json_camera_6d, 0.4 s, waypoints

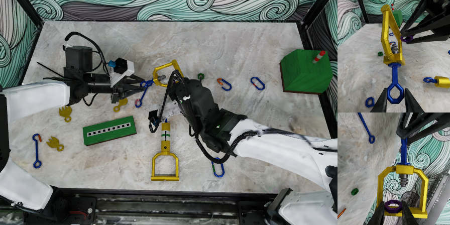R 19 -85 634, -32 -59 74, -46 -59 -66, 23. L -88 -87 672, 93 -2 36, 15 93 -34, 25. Camera 698, -2 -42 -91
{"right": {"position": [0.019, -0.085, 0.634], "rotation": [-0.828, 0.553, 0.087, -0.463, -0.589, -0.663], "gripper": 0.023}, "left": {"position": [-0.088, -0.087, 0.672], "rotation": [0.327, -0.376, -0.867, 0.151, 0.926, -0.345], "gripper": 0.025}}

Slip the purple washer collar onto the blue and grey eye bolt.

{"right": {"position": [0.010, -0.094, 0.623], "rotation": [-0.831, 0.553, 0.065, -0.437, -0.575, -0.692], "gripper": 0.000}, "left": {"position": [-0.087, -0.087, 0.672], "rotation": [0.327, -0.376, -0.867, 0.151, 0.926, -0.345], "gripper": 0.000}}
